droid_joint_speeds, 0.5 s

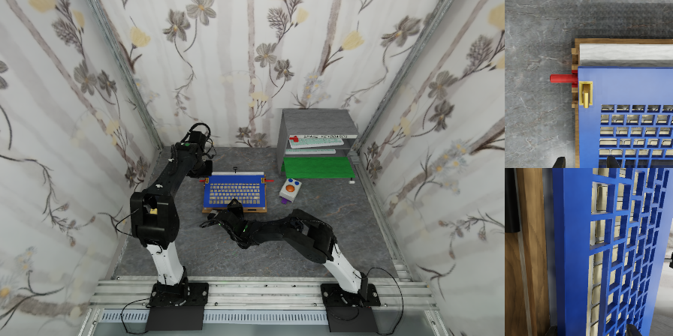R joints 65 132 80 14 49 -58, 344 127 51, 90 13 -42, 42 6 91, 39. L joints -7 107 97 -59 -1 -8, 426 262 162, 33 0 -94, 2 -100 1, 25. Camera -107 61 878, 63 -1 -78, 0 -100 2

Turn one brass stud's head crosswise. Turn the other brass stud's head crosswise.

[0.04, -0.06, -0.04, -0.06, 0.03, 0.05, 0.58, 0.00, 0.00, 0.00, 0.00, 0.00, 0.00, 0.74]
